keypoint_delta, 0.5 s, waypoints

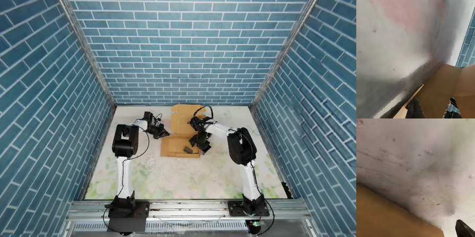R 143 869 458, -6 99 -15, 72 -6 -69, 85. L -62 863 572, 79 60 10, 58 -80 15, 0. Camera 888, 1 77 64, 100 -1 0

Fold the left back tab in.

R502506496503504497509496491 L535492445484502553485502549
